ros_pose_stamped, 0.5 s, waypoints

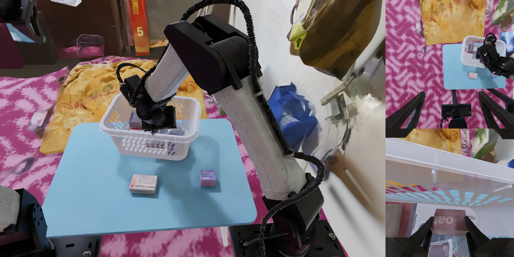R 437 6 52, 61 -22 -76, -11 -98 19, 56. L 273 266 404, 43 -3 -90, -3 -100 1, 94. Camera -166 -11 576, 73 -10 -67, -9 -99 5
right_pose: {position: {x: 0.4366, y: 0.0063, z: 0.0516}, orientation: {x: 0.939, y: -0.019, z: 0.326, w: 0.108}}
right_gripper: {position: 0.0556}
left_pose: {position: {x: 0.2731, y: 0.2663, z: 0.4039}, orientation: {x: 0.975, y: -0.014, z: 0.220, w: 0.010}}
left_gripper: {position: 0.0937}

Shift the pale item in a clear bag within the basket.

right_pose: {position: {x: 0.3832, y: 0.0495, z: 0.1226}, orientation: {x: 0.992, y: -0.070, z: 0.101, w: 0.025}}
right_gripper: {position: 0.0542}
left_pose: {position: {x: 0.2731, y: 0.2663, z: 0.4039}, orientation: {x: 0.975, y: -0.015, z: 0.221, w: 0.010}}
left_gripper: {position: 0.0935}
